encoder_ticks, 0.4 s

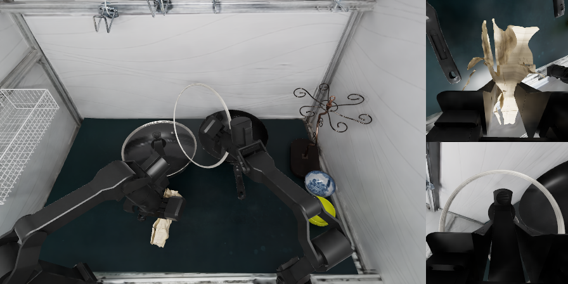R joints 25 88 67 1 -3 54, 439 -86 274, 83 45 -33, 3 -63 -77, 27. L joints -45 83 74 -68 13 -29, 180 70 180, 0 -32 -95, -30 -90 31, 20. Camera -136 -66 890, 65 -2 -76, -2 -100 0
2335,3053,2816,2065,2009,2663,27,1537,2993,2895,1273,2196,1719,20

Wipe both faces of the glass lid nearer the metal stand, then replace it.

2349,2992,2727,2165,1973,2728,0,1559,2930,2889,1268,2207,1686,0
